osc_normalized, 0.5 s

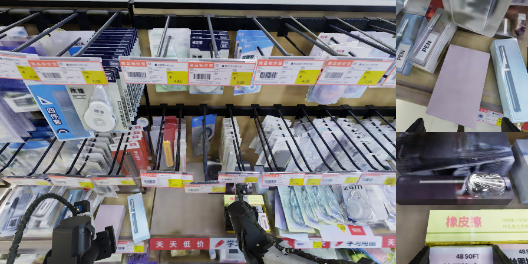R 274 -169 40, 82 -5 -57, -4 -100 2, 59. L 171 253 118, 68 15 -72, 22 -98 0, 73. Camera -63 -7 737, 71 -4 -70, -4 -100 2

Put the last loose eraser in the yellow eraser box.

[0.000, -0.005, 0.001, -0.010, 0.001, 0.000, -0.58, 0.000, 0.000, 0.000, 0.000, 0.000, 0.000, -0.59]
